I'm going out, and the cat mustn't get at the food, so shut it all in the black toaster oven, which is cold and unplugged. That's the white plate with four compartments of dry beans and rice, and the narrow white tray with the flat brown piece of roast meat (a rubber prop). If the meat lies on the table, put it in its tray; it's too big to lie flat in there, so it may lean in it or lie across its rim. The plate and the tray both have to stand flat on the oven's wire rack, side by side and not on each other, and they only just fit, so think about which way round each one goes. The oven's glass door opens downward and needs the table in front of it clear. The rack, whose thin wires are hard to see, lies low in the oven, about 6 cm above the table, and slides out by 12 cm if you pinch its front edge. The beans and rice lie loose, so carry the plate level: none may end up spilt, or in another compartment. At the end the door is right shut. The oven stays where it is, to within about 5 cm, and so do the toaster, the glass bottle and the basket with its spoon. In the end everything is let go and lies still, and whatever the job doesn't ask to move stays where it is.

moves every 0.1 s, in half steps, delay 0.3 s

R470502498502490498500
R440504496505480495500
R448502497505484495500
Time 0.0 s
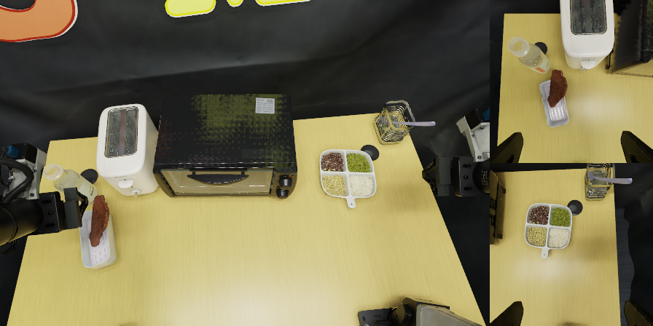C564 R601635308495589546600502507092 L412633292495587549599500511092

R446492494509484493491
R440490494511482491491
R428494492511478491495
R426494492513478492494
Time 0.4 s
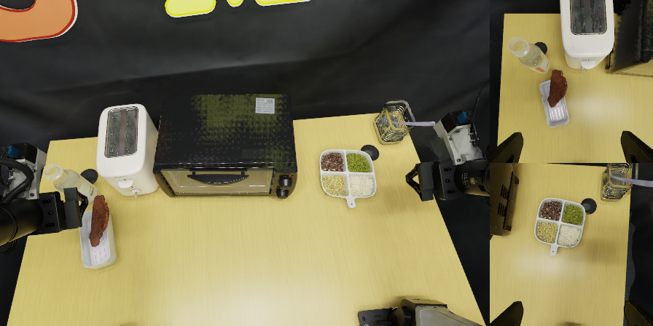C564 R592637308491590544598501518090 L412633292495587549599500511092

R426496494513478492495
R428494494513480492500
R428496494511480491494
R428496496511480493494
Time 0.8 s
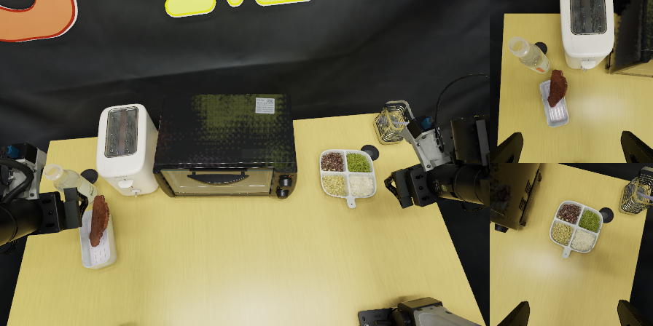C564 R579638307487588545594496534080 L412633292495587549599500511092

R428498498511480493500
R425504502509480491495
R423506501507478491495
R425506504509478491500
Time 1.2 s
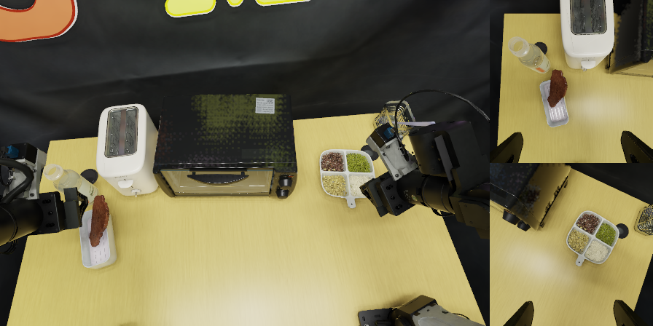C564 R565638305482587547587491549073 L412633292495587549599500511092

R423498505511478491494
R419494503513476492494
R419488505513476494500
R416480508515474496494
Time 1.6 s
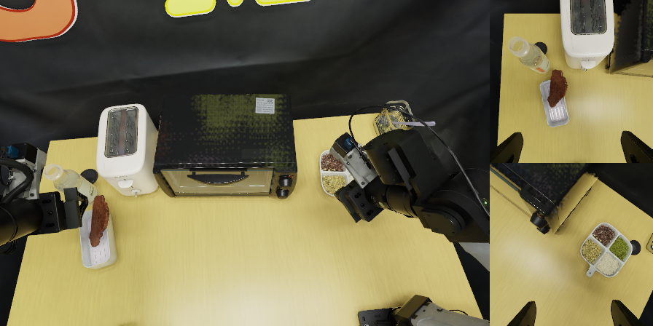C564 R551641304479587545577486562068 L412633292495587549599500511092

R414476508517472496494
R414480506517472496500
R413482504517472494495
R412480506515470494495
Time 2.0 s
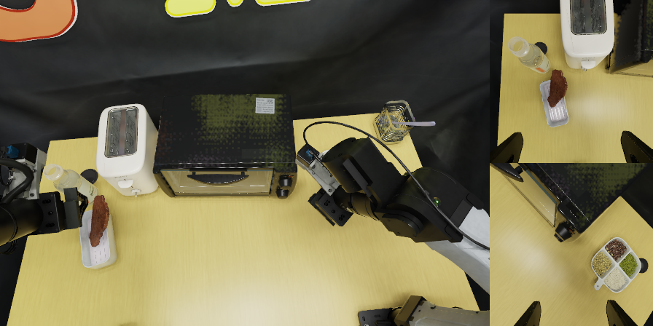C564 R537643303477587543566481573059 L412633292495587549599500511092

R412480506515470496500
R410480506515470496494
R409482503517468496494
R409482503517468496500
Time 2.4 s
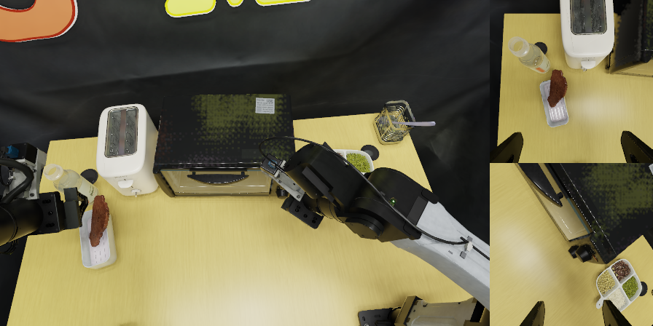C564 R523644303474587542552476582054 L412633292495587549599500511092

R410490510515468494500
R409494515517468494500
R419498517515470494500
R428506526515470492500
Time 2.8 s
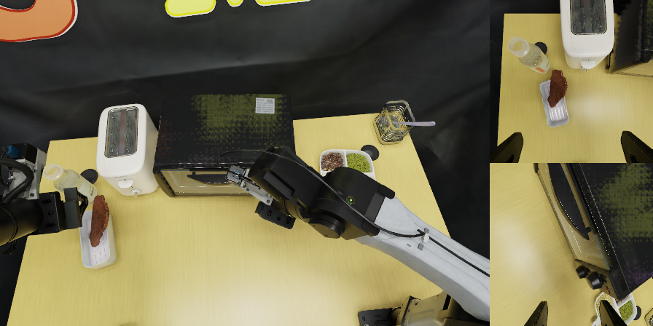C564 R508645302470586540537471588048 L412633292495587549599500511092

R433506533517470492500
R441508532515472494500
R450506527515476496500
R458500526512480498500
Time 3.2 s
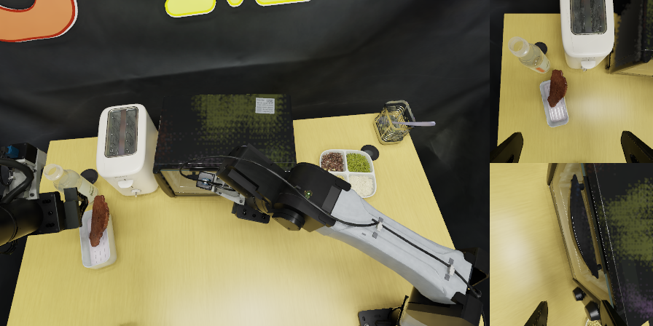C564 R496648305469586539521466592048 L412633292495587549599500511092

R464496523510484499500
R469494522510486499500
R473496518508488501500
R475494517508490501500
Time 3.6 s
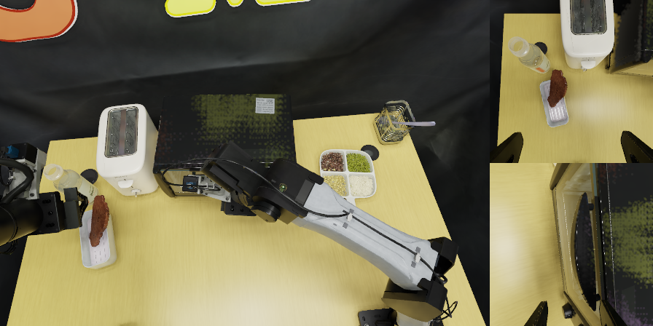C564 R490652309469586540509461592048 L412633292495587549599500511092

R475492517508492503500
R475492517508492503500
R475492517506492503500
R478490513506494503500
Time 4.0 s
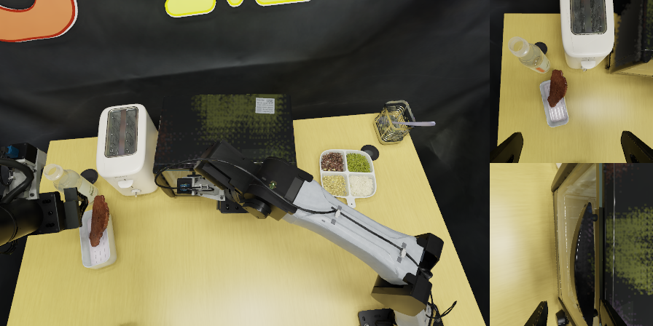C564 R487654311469586540502459591048 L412633292495587549599500511092

R484490510505496505500
R491488507
R493488507
R493490505
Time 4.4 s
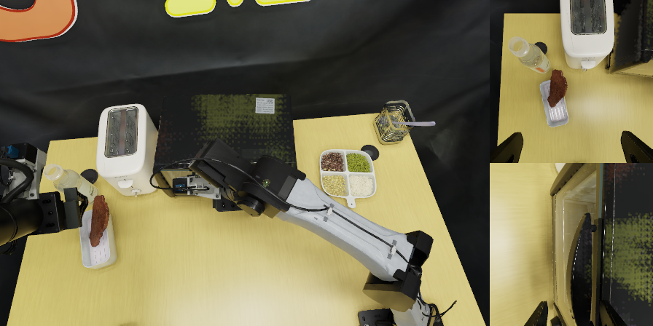C564 R484655312468586540499458591048 L412633292495587549599500511092

R493490505
R495490505
R497490504
R497492504
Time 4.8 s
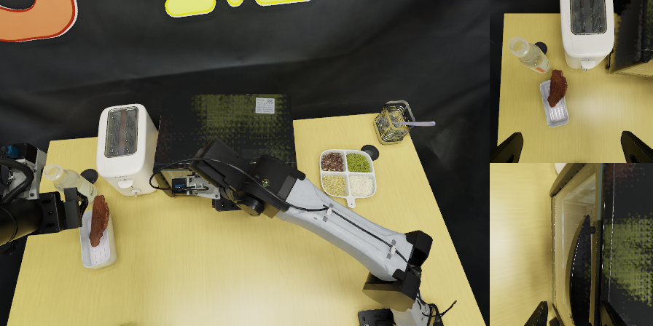C564 R484655313467585540499457590048 L412633292495587549599500511092

R497492504
R499492504
R500494502
hold
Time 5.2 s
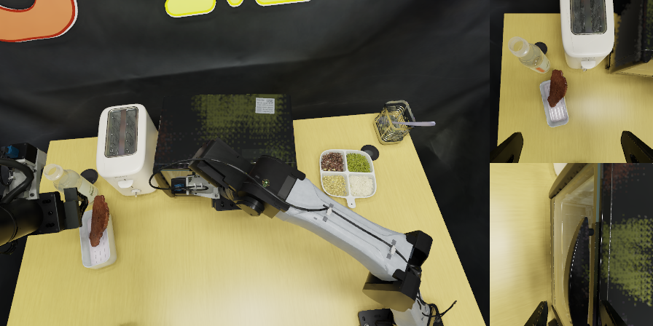C564 R483655313467585541499456590048 L412633292495587549599500511092

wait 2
R508500499
R514500498501500504500
R514516498
R519526495
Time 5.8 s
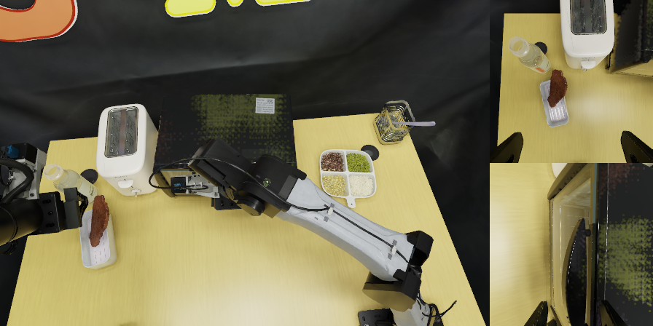C564 R483654313466585541499456590048 L412633292495587549599500511092

R515524496
R515524494500500502500
R515510492
R516504490
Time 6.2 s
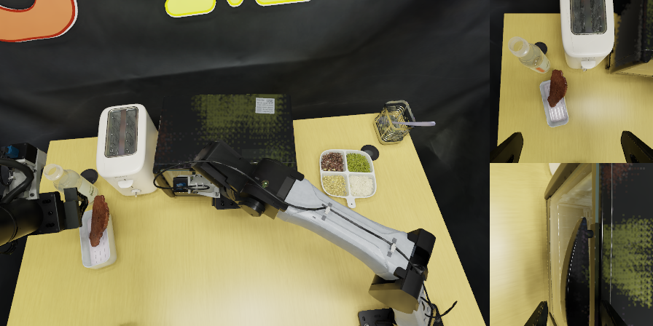C564 R483659315465583542500455589048 L412633292495587549599500511092

R516506470499502496500
R515508450501504496500
R518514432501504496500
R513516421
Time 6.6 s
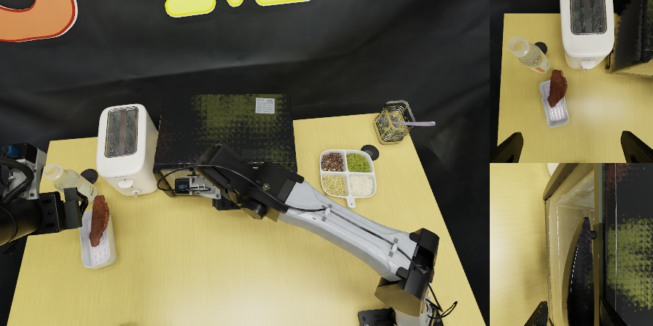C564 R483660315463582544502454589048 L412633292495587549599500511092

R511524407500502498500
R512534389503500496500
R511532407
R511542409501500496500
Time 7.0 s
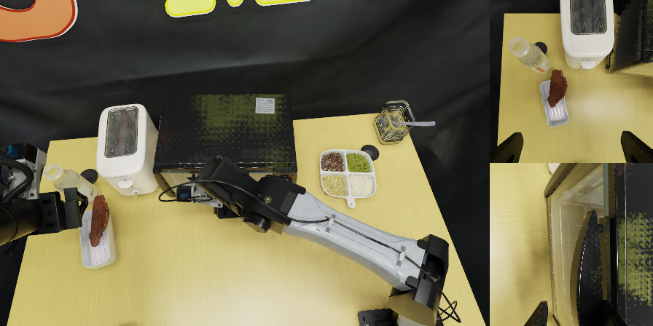C564 R484661311464580548504450586048 L412633292495587549599500511092

R509550410506500499500
R511548419
R510500413503498496500
R504448412504498501500
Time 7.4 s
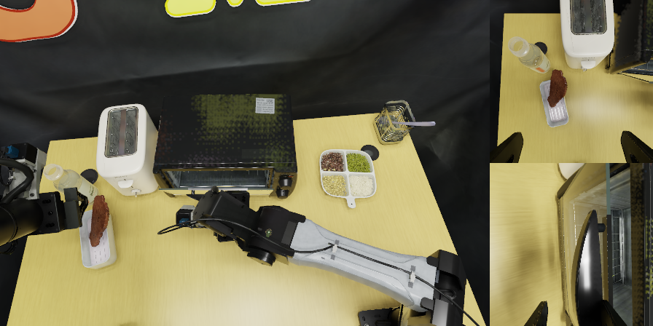C564 R484664301464576554505444583048 L412633292495587549599500511092

R505426452510498497491
R498412498514500498491
R501398563520504501490
R510408600525506497493
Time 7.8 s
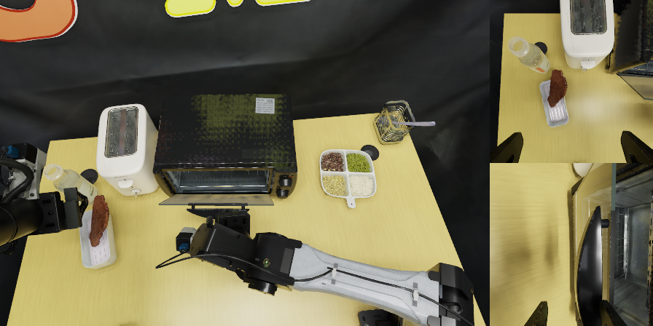C564 R485666290467576556500441581046 L412633292495587549599500511092

R512474599521504491493
R515538579518500484500
R511568554513498482500
R520592529513498482500
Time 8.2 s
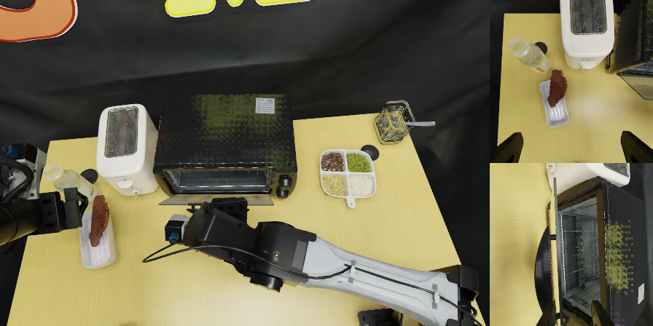C564 R483649296463570561504436577034 L412633292495587549599500511092

R522592513516500490500
R525590477512500490500
R525568451511502491500
R521556436509502493500
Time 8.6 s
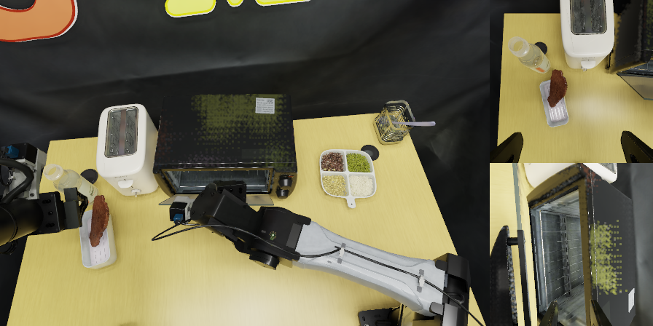C564 R482655308463563568505428570030 L412633292495587549599500511092

R517582426506500489500
R515602423502500486500
R515614425500500486500
R518600444496500485500
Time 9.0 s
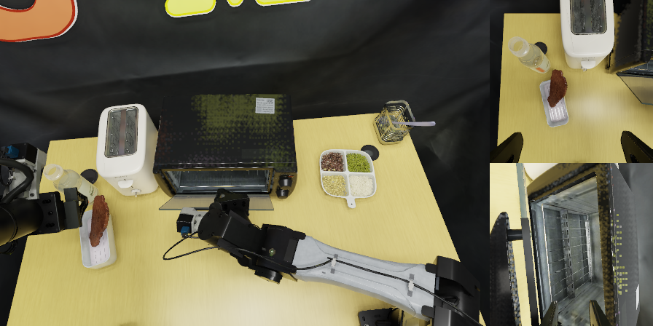C564 R484662305464556575507422562030 L412633292495587549599500511092

R519606452500502484500
R518616456504504484500
R521630452506502483500
R527640453507500479500
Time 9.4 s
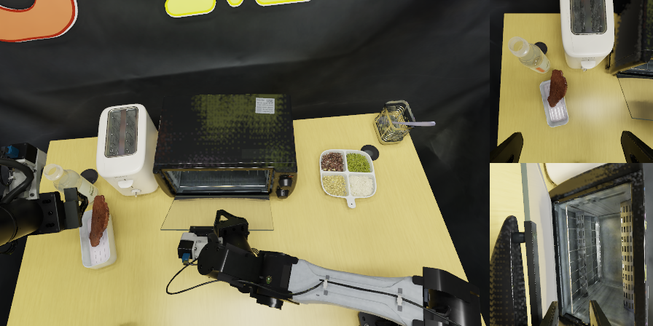C564 R483670296463554576505420560029 L412633292495587549599500511092

R530634462511500479500
R532622470513502480500
R534616474513504480500
R533586480509502481500
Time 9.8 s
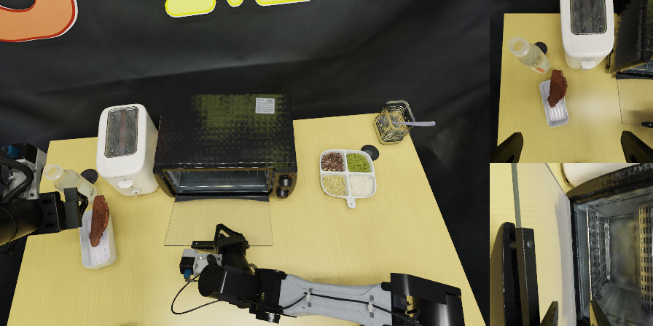C564 R482683291463550578505417555029 L412633292495587549599500511092

R532562486505502480500
R526508514506504487500
R523472540507506493500
R520470543507504493506
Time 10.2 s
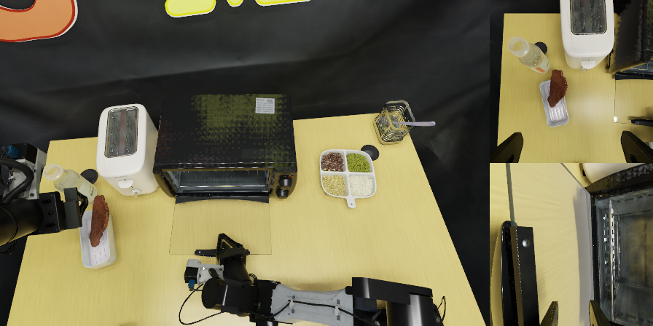C564 R482694288464546581504414551029 L412633292495587549599500511092

R516468541507504495506
R507468525
R498468514
R496464514502498502500
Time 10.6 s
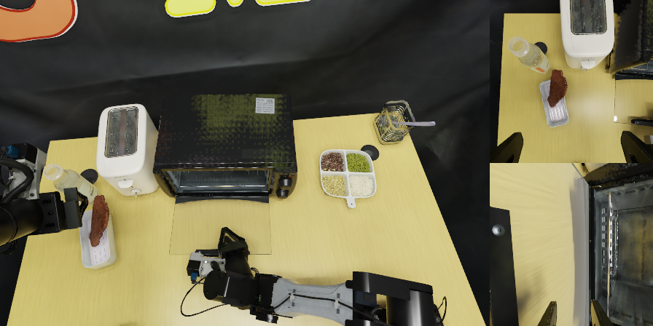C564 R484694292467546583502413549032 L412633292495587549599500511092

R496462516
R496462516504500503500
R498466512
R497468506
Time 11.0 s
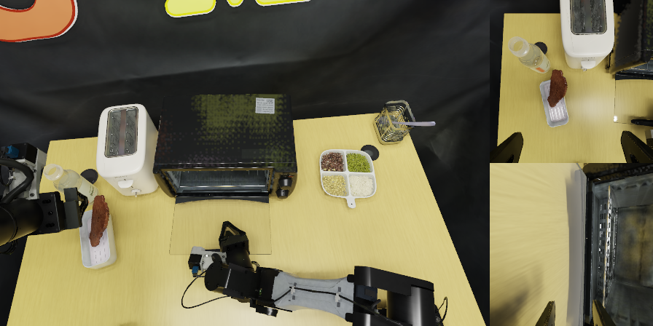C564 R485694296469546583499412548035 L412633292495587549599500511092

R500472502
R500472500
R500474500
R500474500
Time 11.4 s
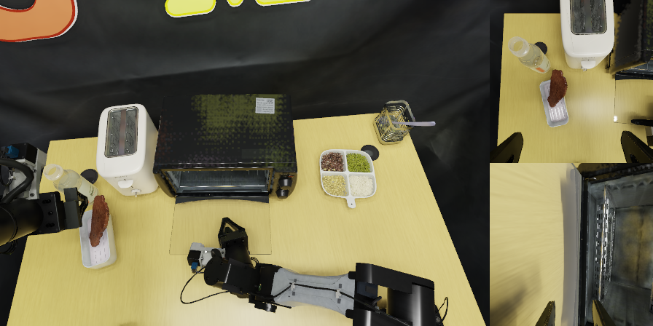C564 R485692298469545584498412547035 L412633292495587549599500511092

R500476500
R500482500
R500492500
hold
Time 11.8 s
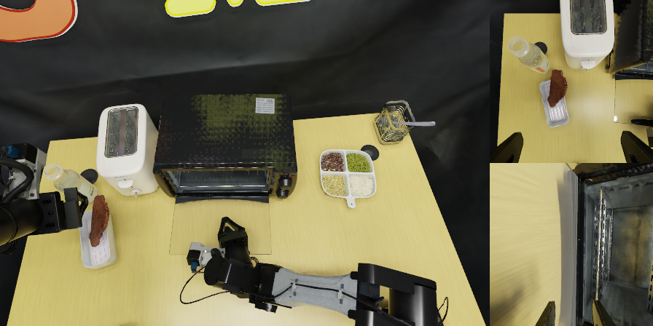C564 R484691298469545584499412547035 L412633292495587549599500511092

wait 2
R503520523499500496500 L495526493504498501500
R504540545497500492500 L492550487506494501500
R503546549497500492500 L493550481506494501500
R499552552497498490500 L489550476510492501500
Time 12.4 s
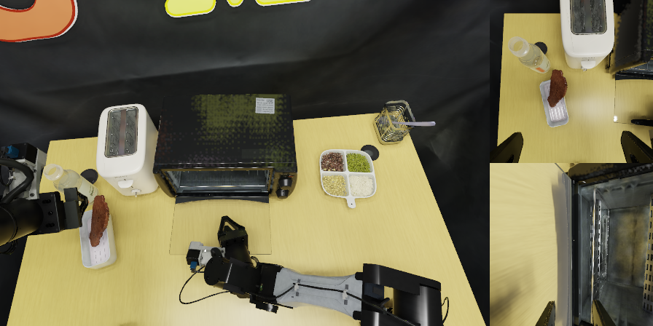C564 R484689298468544584500412547035 L412633292495587549599500511092

R497556550495496489500 L485558476514490504500
R496552558495496489500 L486572472512490502500
R496548554495496491500 L486574470512490502500
R496548544497494492500 L486576472512490502500
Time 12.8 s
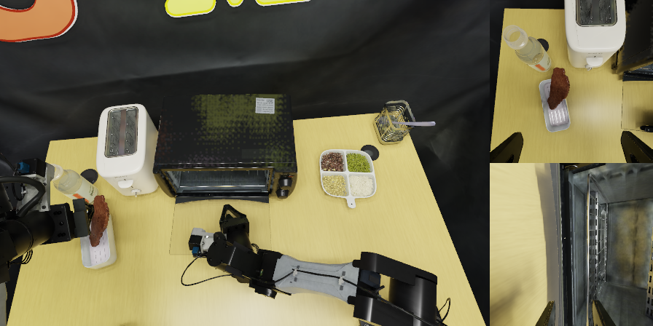C564 R485689306470544585501411546035 L411642290493586551599501513092

R493548535495494493500 L488576474512492500500
R494550531495494491500 L489576474510492499500
R496548532495494493500 L489576476510494499500
R498550530495494493500 L491576477512494502500
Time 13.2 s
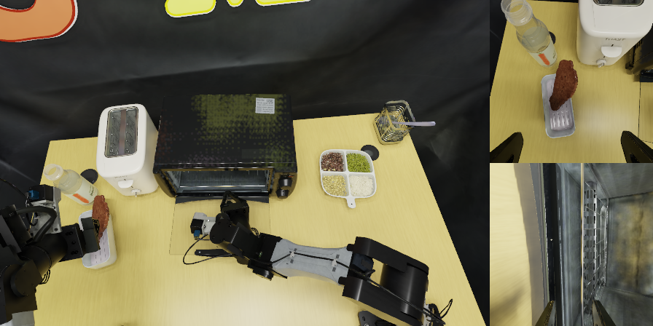C564 R486691317471544585501411547035 L408657285486581557598502520092

R496550530495496493500 L489576476512494502500
R496550530495496493500 L489576474512494502500
R496548530497496494500 L489576476512494502500
R497546518497496494500 L491578479512496502500
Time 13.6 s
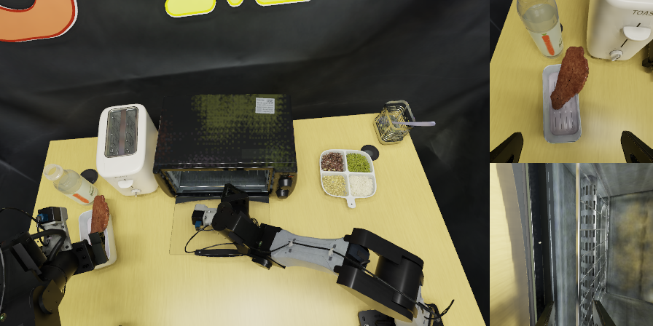C564 R486692323470545584500412547035 L405671281482577561596501526092

R497546506495496493500 L491578479512496502500
R494544497495496493500 L496554485508498501500
R492518499498496498465 L501524492
R492494499500496502465
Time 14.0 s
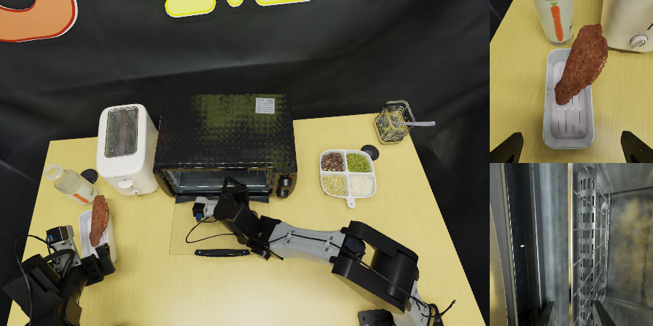C564 R486693328471545584500412547035 L403685277477573565595501533092

R494496499500498502488 L499496504
R494494501501500504491 L499496504
R494492501501500506491
R494494501501500504491
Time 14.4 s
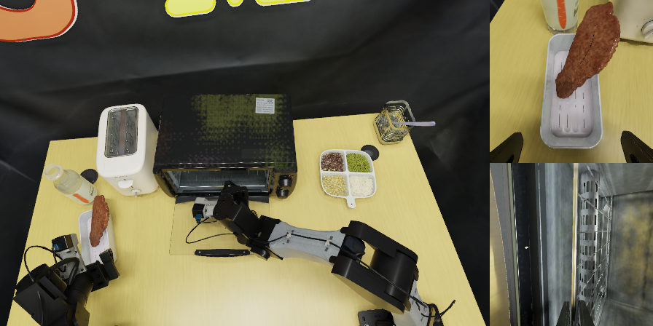C564 R485693327470546584498412547009 L402690275477572565594500534092

R502504474
R510512447500502500491
R516518442
R517518422498506500491
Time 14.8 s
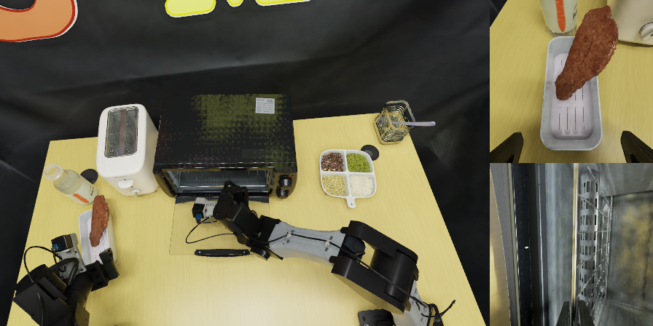C564 R485693327470546584498412547009 L402690276477571566594500533092

R519520412498506498491
R519520426498506498491
R519518424498506500491
R518518416
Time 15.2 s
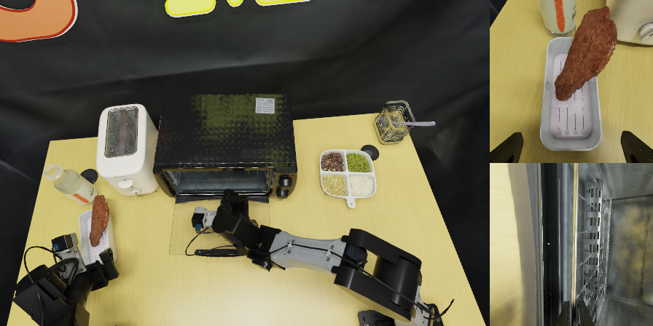C564 R485693320470545584498411546009 L402690276477571567595500533092

R519518426
R520518430
R518518430
R520518430
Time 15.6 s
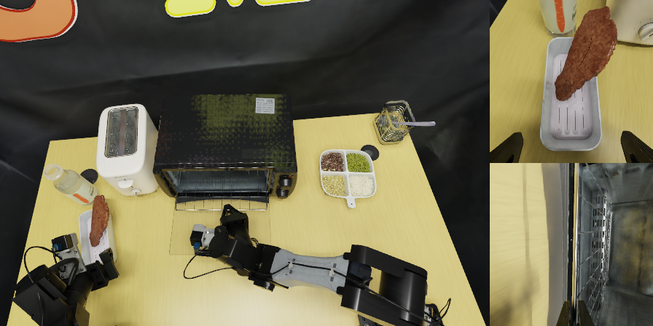C564 R485694308470545584498411546009 L402690276477571567595500533092

R519518436
R518518458
R520518475
R506508483499502504521
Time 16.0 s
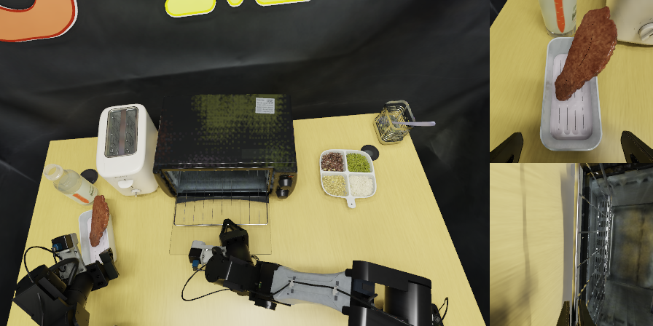C564 R485694299470545584497411546009 L402690276477571567595500533092

R495498489499500508521
R495500489499500506516
R499500492
R501490464
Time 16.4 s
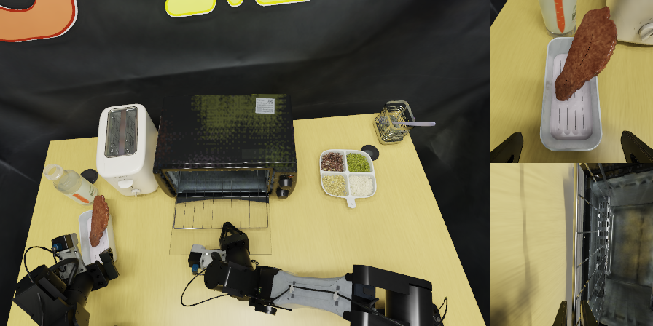C564 R485693297470545584498411546021 L402690276477571567595500533092

R503478438501502504500
R504474432503504506500
R531476450503510505500
R563484470504514501500
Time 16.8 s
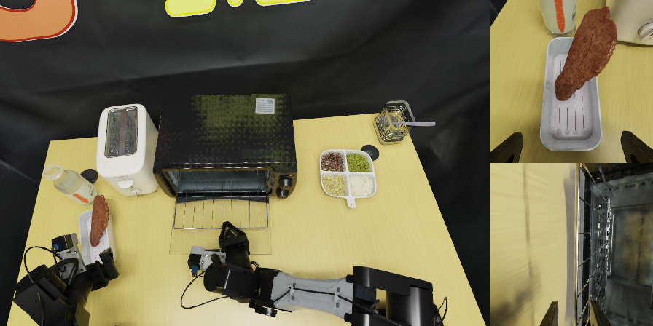C564 R485693295470545584498412547029 L402690276477571567595500533092

R584490479506516497500
R598500492507518495500
R602506506505520493500
R605506517505520493500
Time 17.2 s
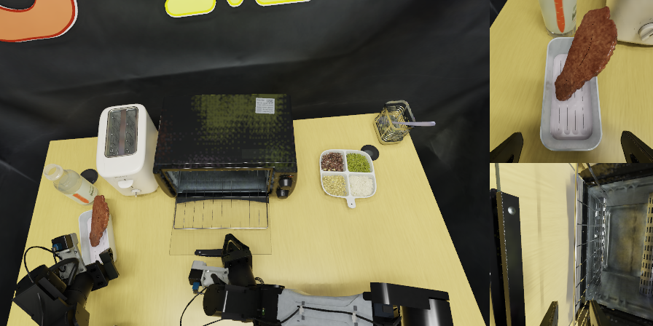C564 R489688287471545585499411546029 L402690276477571567595500533092

R581506515505516495500
R582498520505516497500
R590494521503516496500
R582496518501514496500
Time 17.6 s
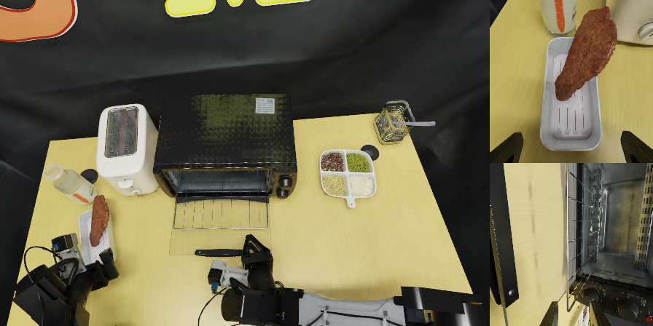C564 R501686286478544587500411545029 L402690276477571567595500533092

R584502518503516494500
R593516515503516490500
R607524517504518486500
R579520513503514490500
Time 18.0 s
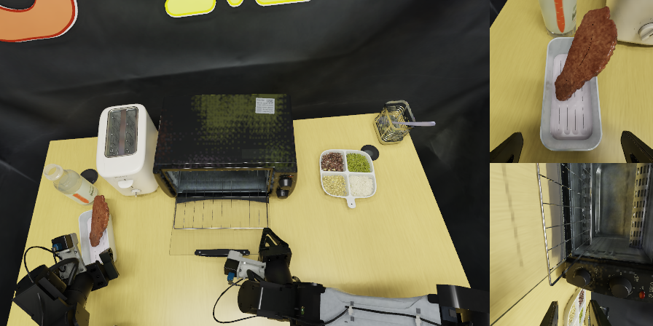C564 R511682289482543588504411545029 L402690276477571567595500533092

R579522513503514490500
R589528513504516488500
R607534517504518486500
R579528511504514488500
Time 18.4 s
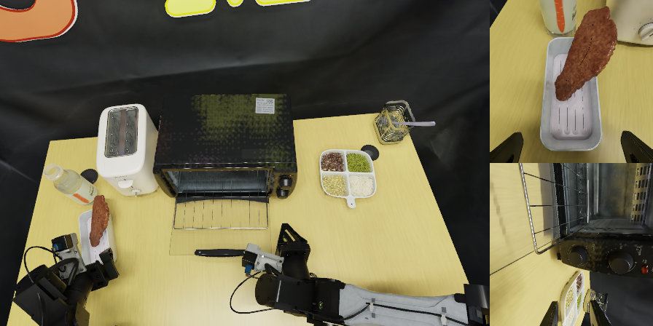C564 R523681292489543590506410544029 L402690276477571567595500533092

R577530511506514489500
R581534511506514489500
R601542514504516484500
R578534509502512484500
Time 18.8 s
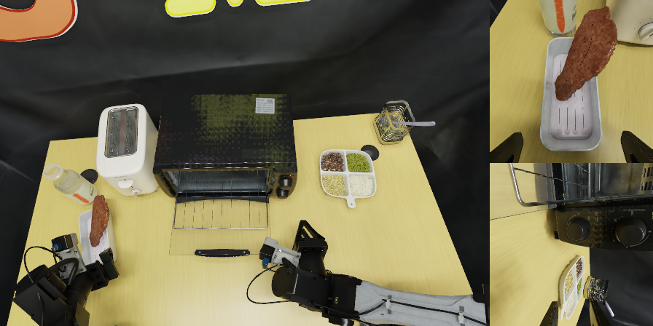C564 R535683295496542590507410543029 L402690276477571567595500533092

R578534507502512484500
R583536510504512484500
R601542512503514482500
R578536505501510480500
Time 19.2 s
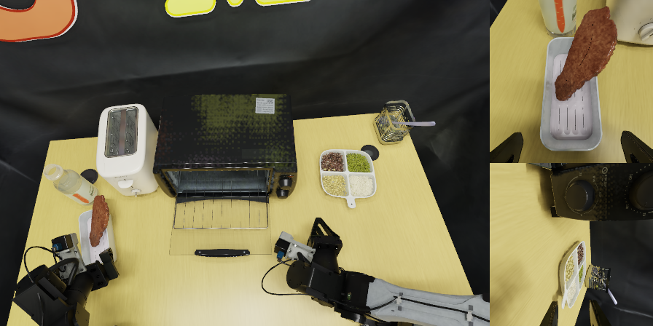C564 R545686297503541591509409541029 L402690276477571567595500533092

R578538503499510478500
R578538505499510482500
R586542504497510479500
R575540500495506479500
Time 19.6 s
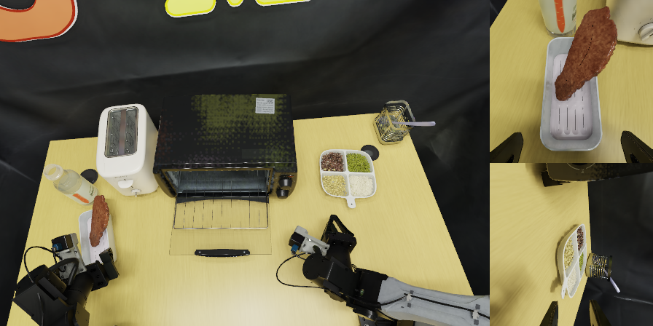C564 R556689300510539592511408537029 L402690276477571567595500533092

R551536493493502481500
R538538499493500481500
R529536506494498485500
R531544506490498482500
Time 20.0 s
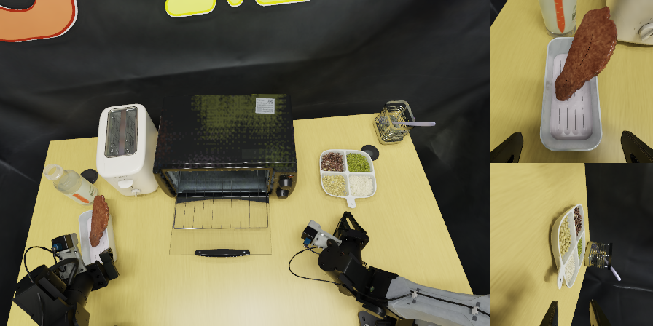C564 R566691302517536592512407534029 L402690276477571567595500533092

R531550498487496478500
R527546498487496480500
R525544497486496482500
R525544497488498484500
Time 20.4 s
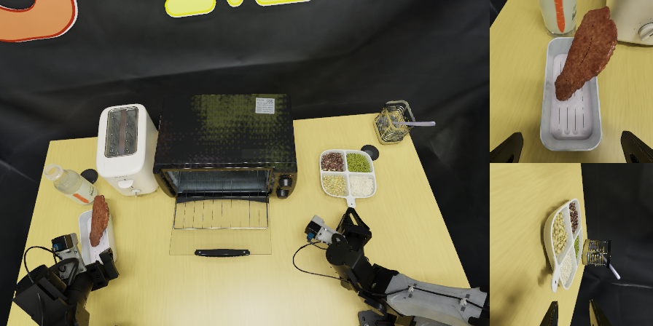C564 R568692306518533592513406531029 L402690276477571567595500533092

R525544495488498484500
R524542489486498484500
R522538485486496486500
R518534484488496488500
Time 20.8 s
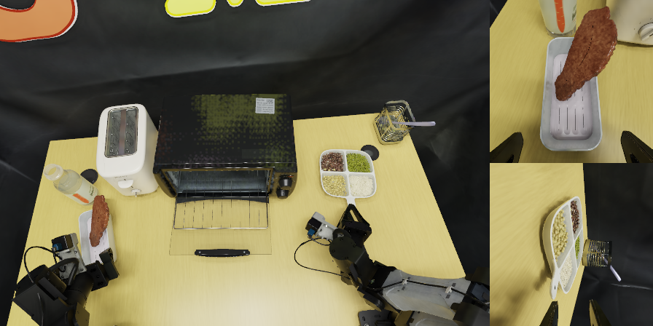C564 R570693308519533592512406531029 L402690276477571567595500533092

R519534482490498488500
R517532482491498489500
R517532482491498489500
R514526486491498491500
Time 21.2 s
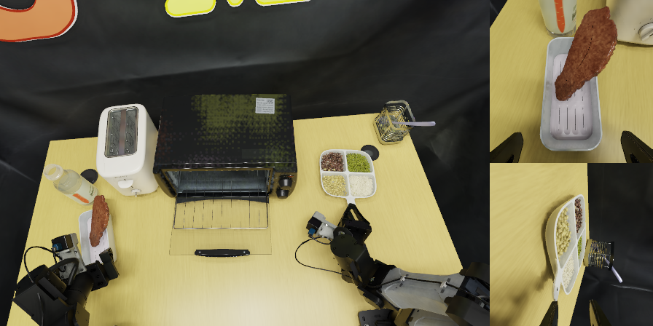C564 R570694309519534592510406533029 L402690276477571567595500533092

R507512493495498495500
R502506498
R502504498
hold
